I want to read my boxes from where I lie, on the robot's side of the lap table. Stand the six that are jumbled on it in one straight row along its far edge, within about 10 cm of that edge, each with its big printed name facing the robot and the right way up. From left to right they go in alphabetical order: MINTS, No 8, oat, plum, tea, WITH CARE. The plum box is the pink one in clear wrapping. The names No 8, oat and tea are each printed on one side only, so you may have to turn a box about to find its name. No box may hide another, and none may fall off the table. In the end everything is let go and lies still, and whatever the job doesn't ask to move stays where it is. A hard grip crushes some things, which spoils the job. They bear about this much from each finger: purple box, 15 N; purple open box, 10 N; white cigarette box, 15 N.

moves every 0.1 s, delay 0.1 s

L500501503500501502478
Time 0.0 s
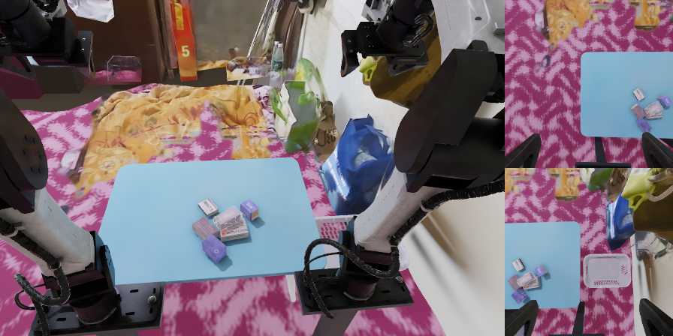C542 R559561391496587550599499511094 L420561375493587549599501513094

L500503506501501504478
L510520510496505506488
L520536513491509508500
L533551515485514510500
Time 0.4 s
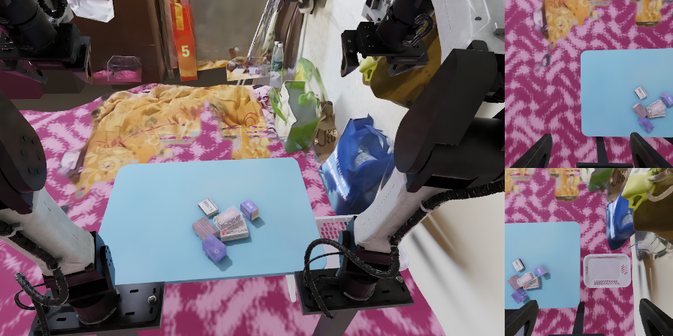C542 R559561391496587550599499511094 L424567376494590544600504506073

L537560516483516511500
L540567516481517512500
L540569515480518512500
L541566514481520512500
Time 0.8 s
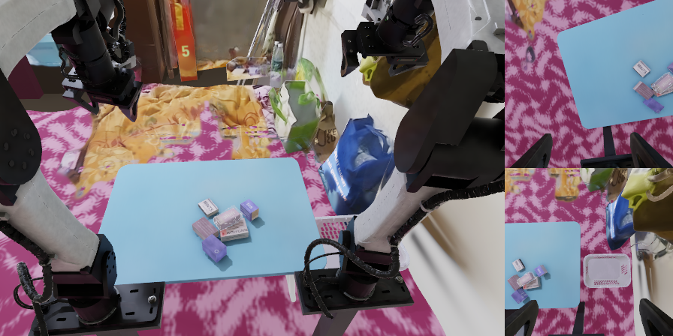C542 R559561391496587550599499511094 L439589380494597523597511480073

L541565513482522512500
L543560515483522512500
L544555518484523511500
L542556514481523512500
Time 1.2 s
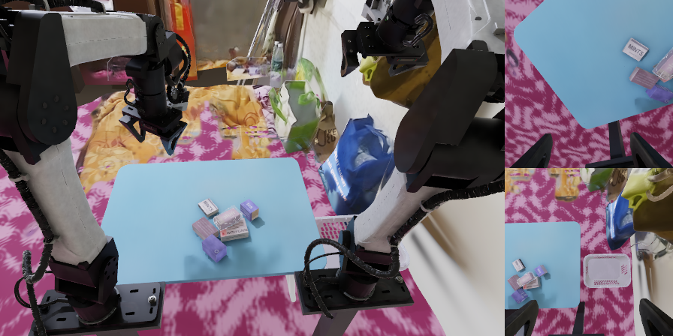C542 R559561391496587550599499511094 L455611384488599502588512455073

L541554510479524512500
L541554506477524511500
L541555500475524511500
L535550498476520511500
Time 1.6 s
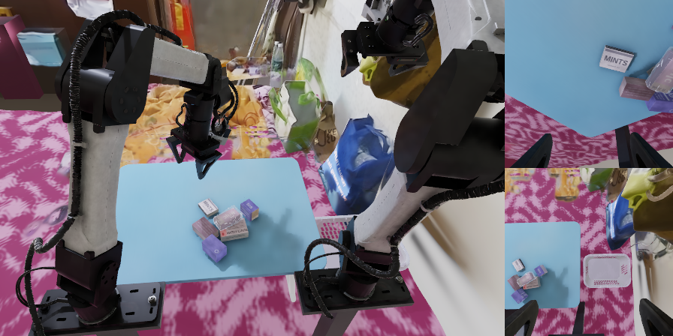C542 R559561391496587550599499511094 L471632390478597486574507433073

L529543495478517511500
L515526493484512509500
L503512492488508507500
L494499488491504506500
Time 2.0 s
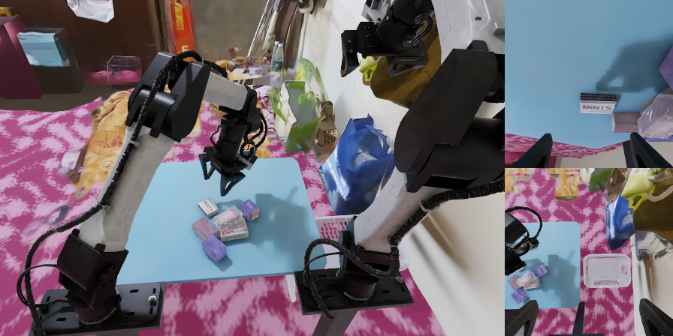C542 R559561391496587550599499511094 L481647393472594479564502423073

L491494489492503506500
L490495487492502506500
L490495487492502506500
L491495487492502506500
L490495487492502506500
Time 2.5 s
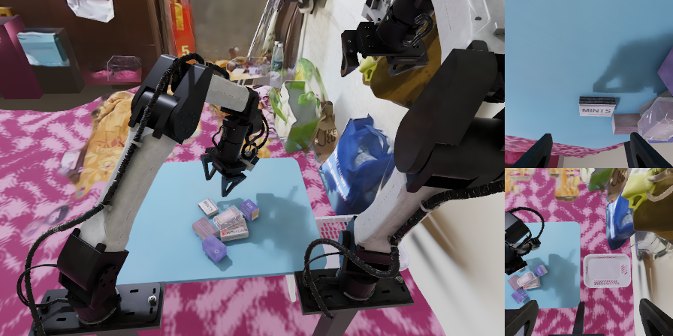C542 R559561391496587550599499511094 L482647393472594479563501423073

L491495487493502506500
L491496488494502505500
L494497490495501504500
L496498493497501503500
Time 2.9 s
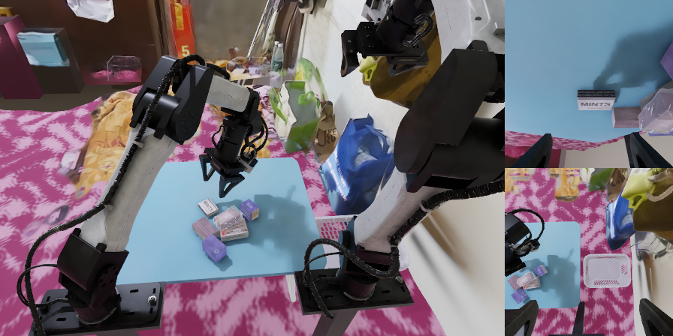C542 R559561391496587550599499511094 L480646391468591475562500422073

L499499496
hold
hold
hold
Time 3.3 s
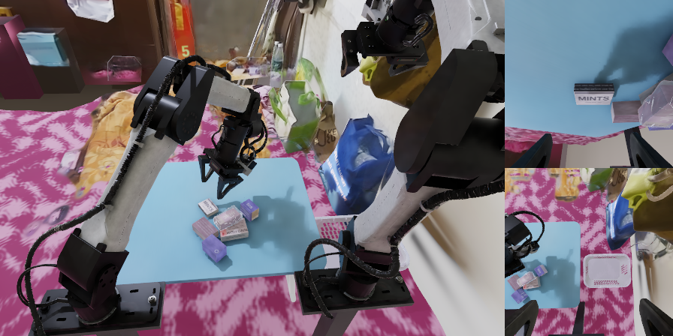C542 R559561391496587550599499511094 L479646390466590473562500421073

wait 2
L501503502
L503506503502500498500
L502514501
L501521499502501498500
L499522497501501499500
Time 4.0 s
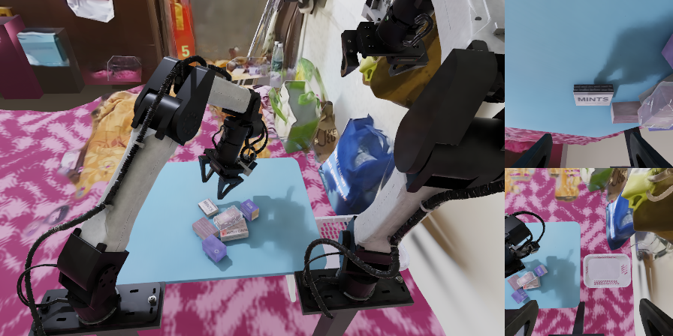C542 R559561391496587550599499511094 L479647390466590473562500421073

L498520496
L500514499
L501510501
L501508502
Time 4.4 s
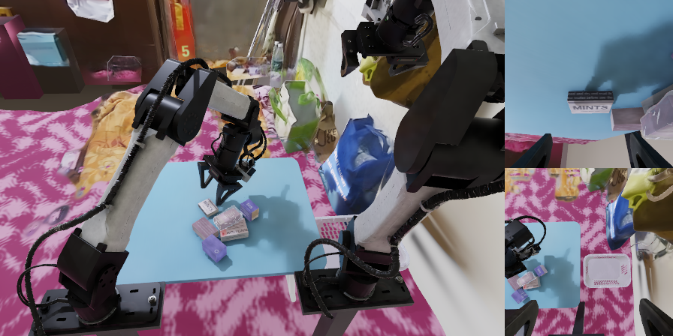C542 R559561391496587550599499511094 L479650388466590472561499421073

L501507502
L501507502
L501507501
L501505501
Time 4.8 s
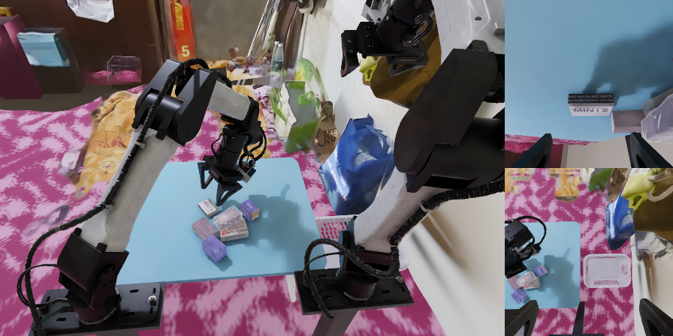C542 R559561391496587550599499511094 L479651388466590473561499421073

L501503502
L501501502
hold
hold
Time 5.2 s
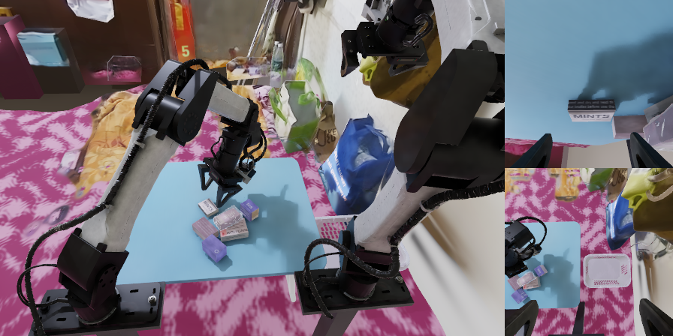C542 R559561391496587550599499511094 L479652388467591474561500421073

L500498500
L500498500
L500498500
L500498500
L500498500
L500498500
L500498500
hold
L500499500
L500504501
L500509501
L499515500
L497521499
L495523497
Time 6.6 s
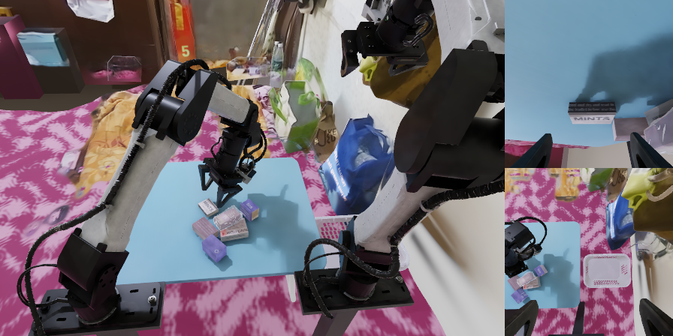C542 R559561391496587550599499511094 L479653388467591475561500421073

L495524496
L495520497
L496517498
L496514499
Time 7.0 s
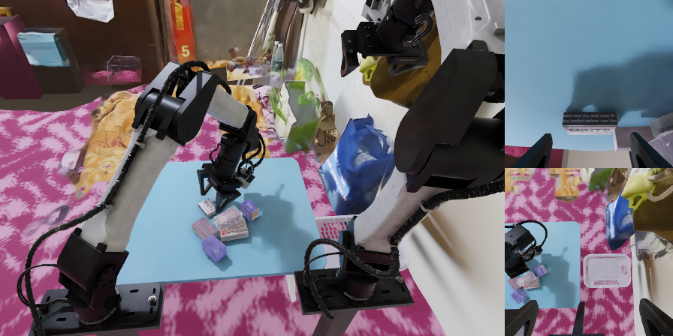C542 R559561391496587550599499511094 L478657387467591475561500421073

L497512500
L497511500
L497511499
L497510499
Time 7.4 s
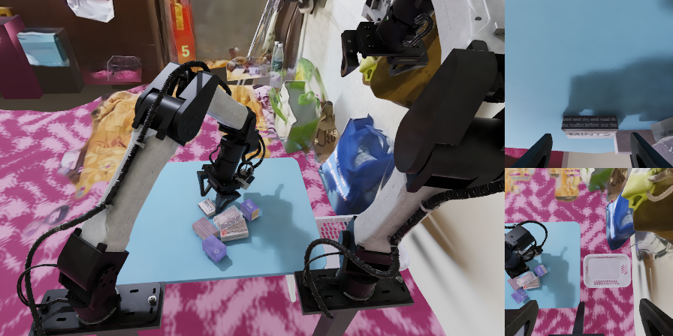C542 R559561391496587550599499511094 L478657387467591476561500420073

L496509499
L497507499
L498503499
hold
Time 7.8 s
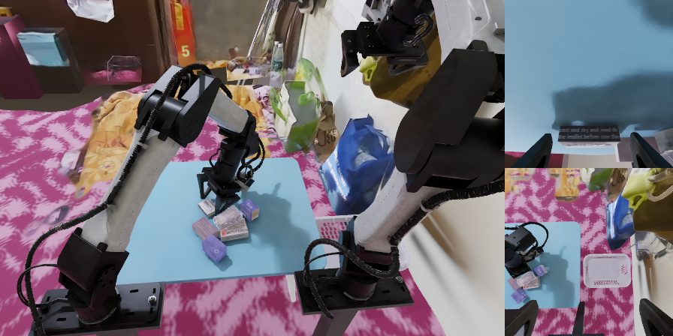C542 R559561391496587550599499511094 L478660387467591475560500420073

hold
hold
hold
L500499500499500500474
L500499500499500500474
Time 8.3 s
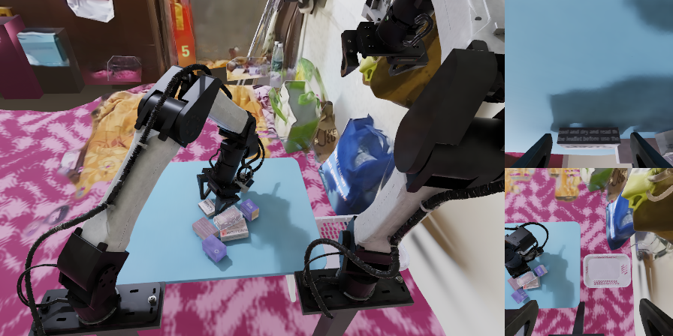C542 R559561391496587550599499511094 L478660387467591475560500420061

L500499501499500500486
hold
hold
hold
L501482501
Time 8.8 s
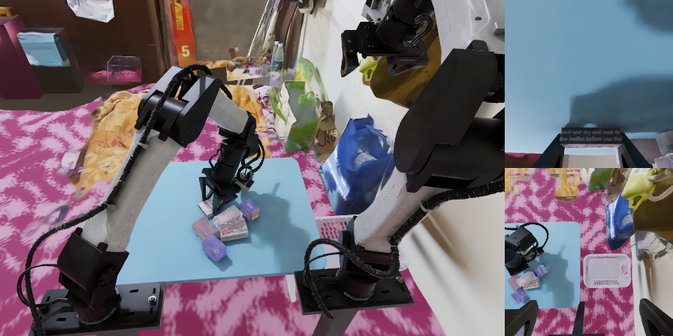C542 R559561391496587550599499511094 L478660387466591474560500420049

L501465501
L501445502501500500500
L501428502502500499500
L502422510508498496500
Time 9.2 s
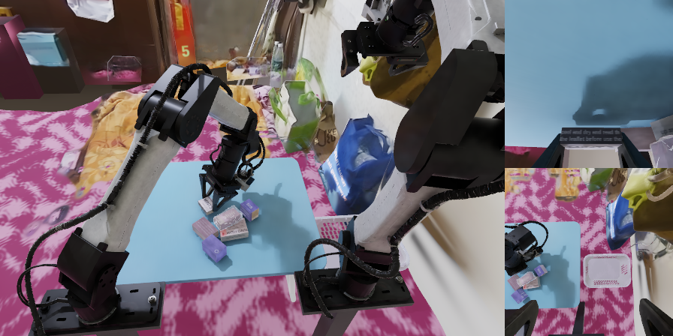C542 R559561391496587550599499511094 L478653387465590473560499420049

L502424517514496494500
L492450519519492491500
L481476521523488490500
L472491525529484488500
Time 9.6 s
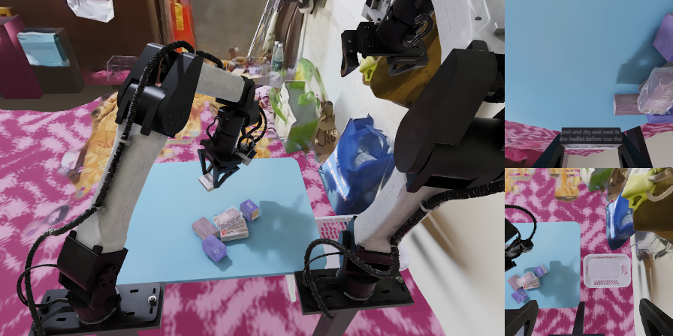C542 R559561391496587550599499511094 L476637391473595483563505423049

L473495536535483485500
L480491545540483481500
L485485551543483478500
L485481554544483478500
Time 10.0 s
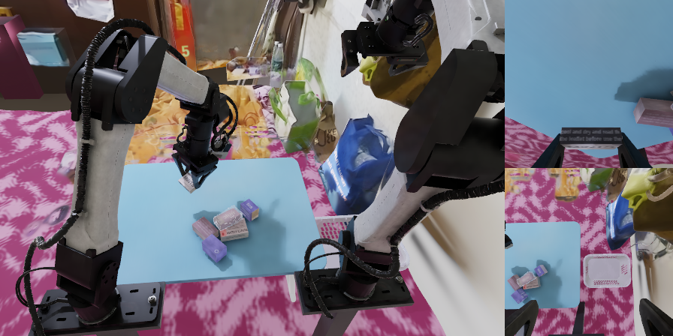C542 R559561391496587550599499511094 L463640393483599502576515437049

L484480554544484478500
L483477555545484478500
L483473555546485478500
L482468556547485478500
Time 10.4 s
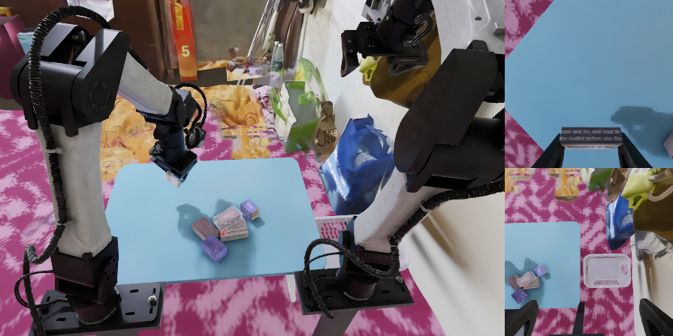C542 R559561391496587550599499511094 L452642399492595529588521456049

L481463557549486478500
L480468554547486479500
L478473550545486480500
L477467550547487480500
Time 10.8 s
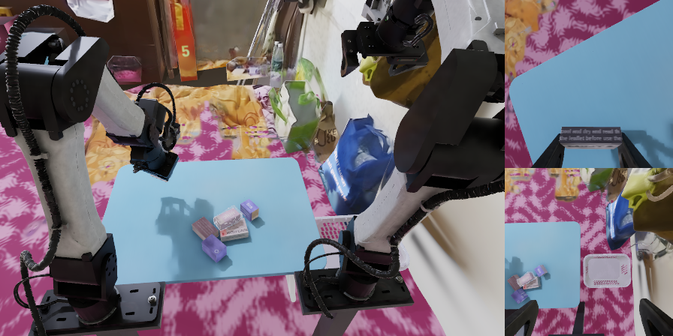C542 R559561391496587550599499511094 L441643406495583555596519479049

L475463549548487481500
L474465545548488482500
L474463544550488483500
L475470545547490485500
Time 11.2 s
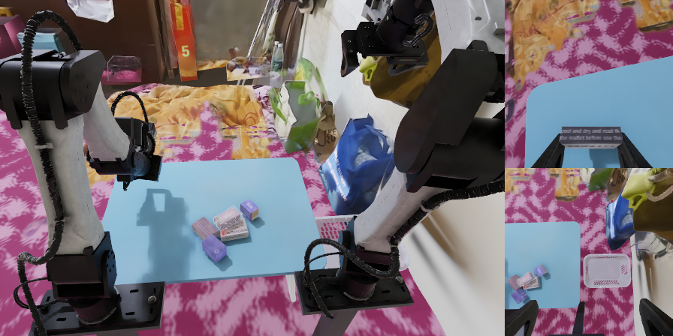C542 R559561391496587550599499511094 L429647412493566575599510500049

L477475546544491488500
L485480537535495491500
L493479532528498494500
L498479520519500497500
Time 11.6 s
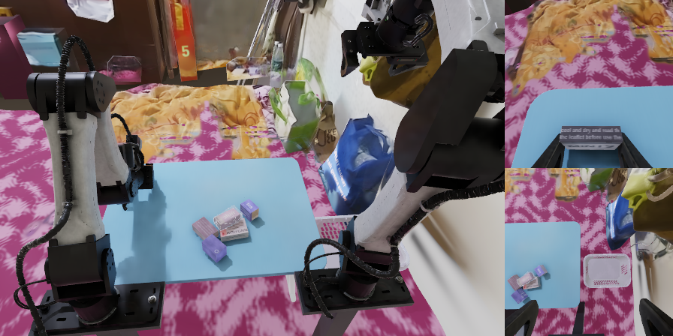C542 R559561391496587550599499511094 L423655418489550586599501512049

L500485510512500498500
L501487505509501499500
L501489503507500499500
L500492499506500499500
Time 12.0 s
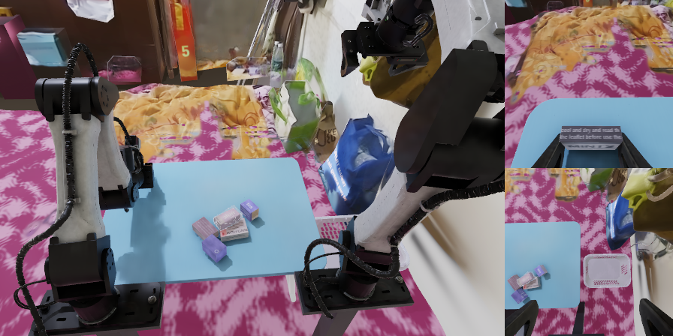C542 R559561391496587550599499511094 L422655419489547588599501512049

L500495495504500500500
L501495495504500500500
L501495496503500499500
L500495496503500499500
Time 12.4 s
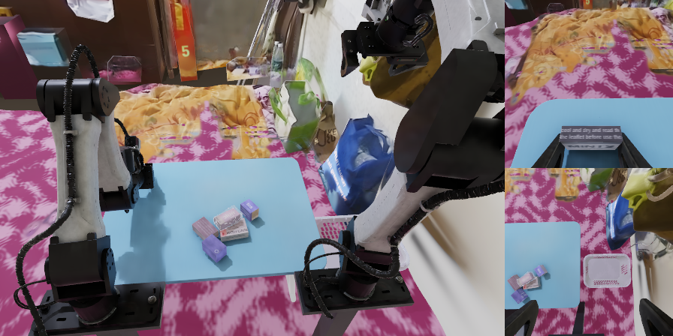C542 R559561391496587550599499511094 L422655419489546588599501512049

L500495496
L501495496
L501495496
L500495497
L500495499
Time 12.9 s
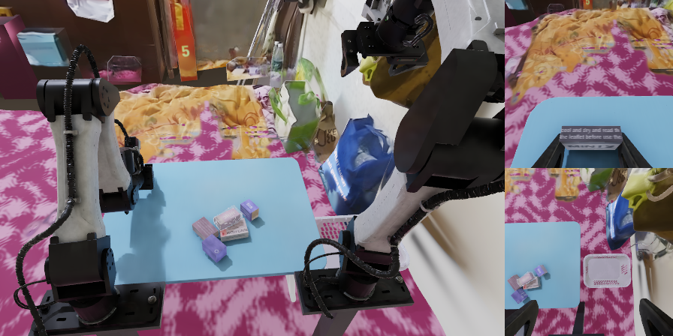C542 R559561391496587550599499511094 L423655418489546588599501512049

L500495501
L500495502
L500495502
L500496502
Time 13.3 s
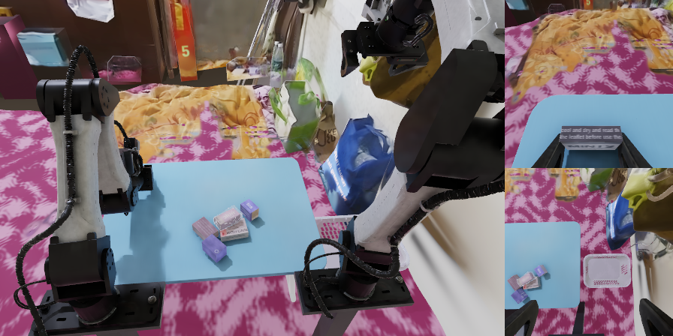C542 R559561391496587550599499511094 L422655417489545588599501513049

L501496502
L501496503
L501495503
L501496503
R499503501499504501484 L501496503502500500531
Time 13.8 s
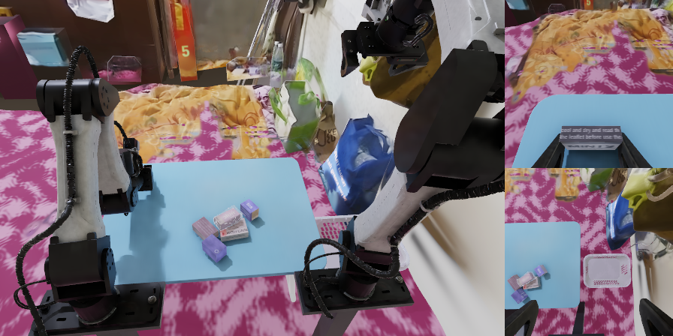C542 R559561391496587550599499511094 L422655417488545588599500513049

R499506501498508502484 L501496503502500500531
R490522503493515505492 L500481508505501501518
R481536506489521508500 L499467513509501502500
R468555506482526511500 L498453517512501502500
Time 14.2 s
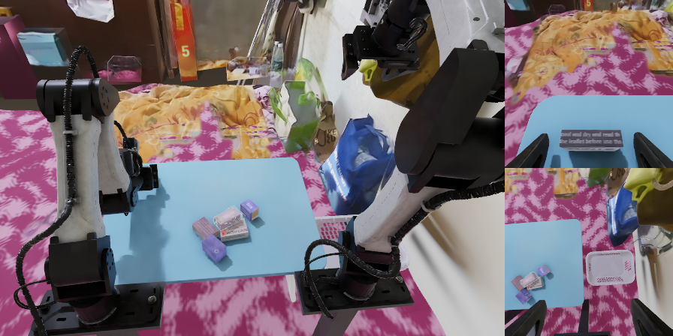C542 R555567391495590544600504503079 L422655418489545589599500513079

R462567506478530513500 L498440521515501503500
R455573503474531515500 L498449513511500502500
R450574501473531517500 L498466503505500501500
R449571501473532517500 L497483484495499499500
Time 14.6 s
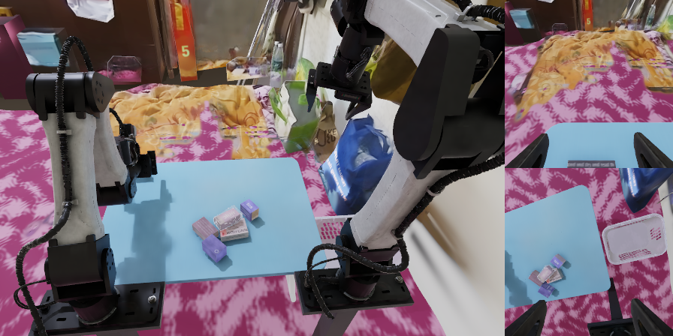C542 R541591391492598517597511478079 L422641422488534593599501513079

R446569499473531518500 L495491471488499498500
R445568498472531518500 L492487460483498497500
R445567497471531518500 L491483455481498497500
R446567495470530517500 L492483450479498497500
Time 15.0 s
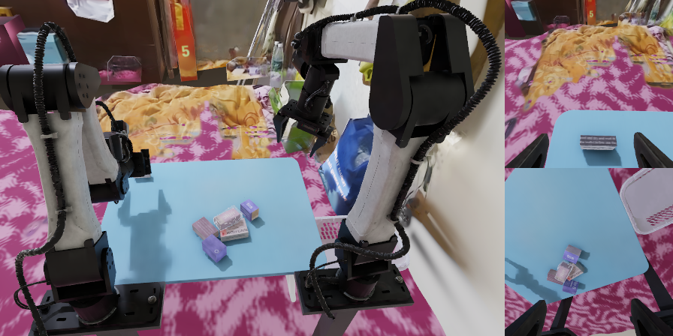C542 R526614390480598492585513449079 L419635412486543589599499516079

R446566494469529516500 L493488446477499497500
R453558493473524513500 L493490446476499497500
R460550492476521511500 L493490447476499496500
R474537492484514506500 L495489445475500495500
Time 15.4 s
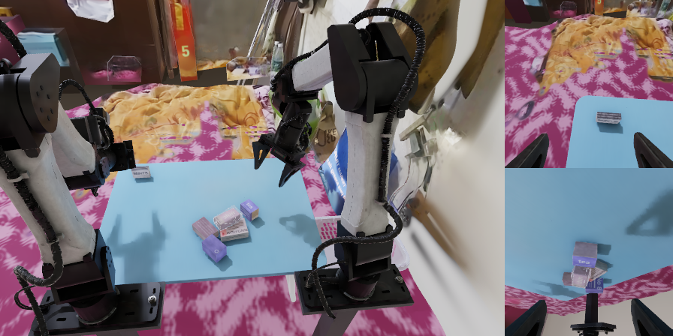C542 R513636389466590473570505429079 L414623399482552583598499521079

R484529492489509502500 L496488444475500495500
R490520491493505501500 L497484445476500495500
R492516490494503501500 L498480445477500495500
R494512487494502501500 L499480443477501495500
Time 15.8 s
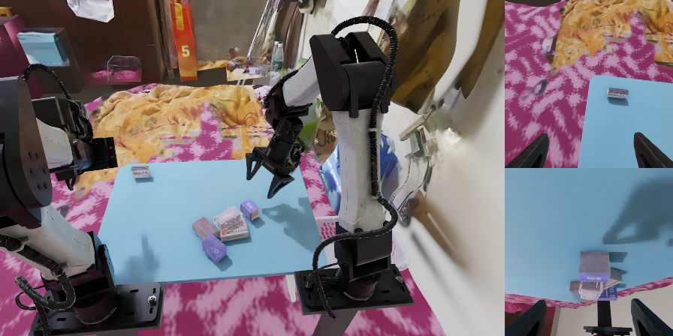C542 R510644389463588472566504425079 L409615386480565573596499526079

R495510486493502501500 L500480441477501494500
R496506486492502500500 L501479441477501494500
R497504487492502500500 L503477441478502494500
R497503487492501500500 L504475442479502494500
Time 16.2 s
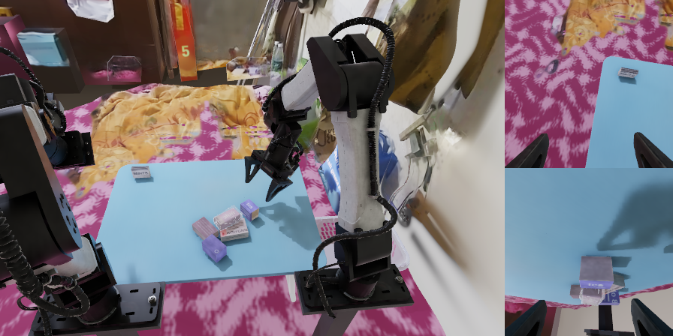C542 R509645389462588472566505425079 L404606372479577560595501532079

R497502487492501500500 L505473442480502494500
R498502487492501500500 L506479448480502492500
R498501488493501500500 L506485454481502491500
R500499490495501500500 L508492468486501492500
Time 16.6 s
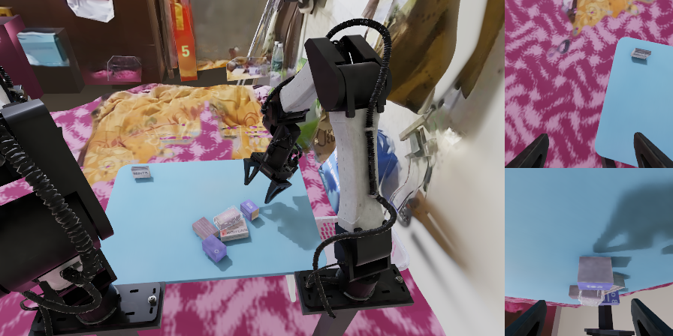C542 R508646388462587470565503424079 L399598359479585548593502537079

R501498492496501500500 L508495479491500494500
R501499493497500499500 L511495487495501496500
R502499495 L509493490497502497500
R501500496 L508493492497502498500
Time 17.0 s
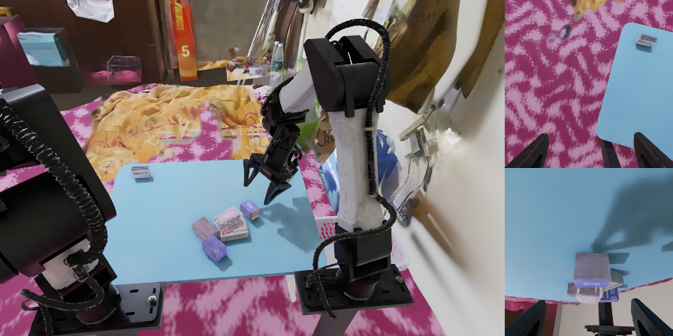C542 R508646386461586468565501424079 L399598356482589543592501538079

R501500498 L508493492498502498500
L509494493498502498500
L509493493498502498500
L509494494498502498500
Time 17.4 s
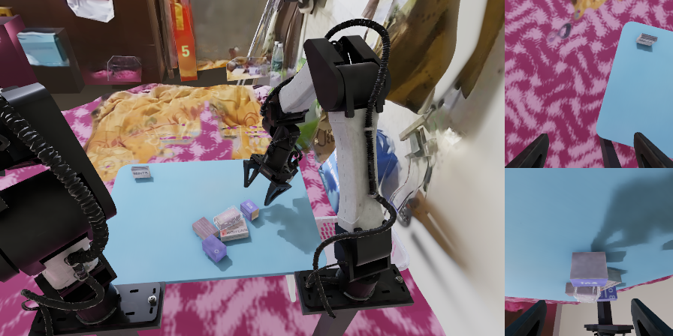C542 R508646386462586467565500424079 L399598355482589542592500538079

L508496495
L506499496
L505500497
L502499499
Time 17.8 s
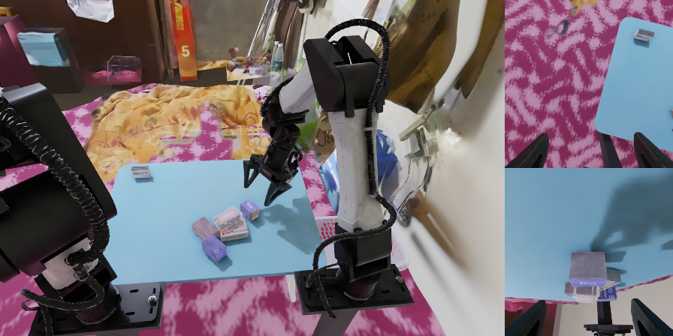C542 R508646386462586467565500424079 L401597354485590541593499537079

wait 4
R500501501
hold
R498506502501501500500
R496510503
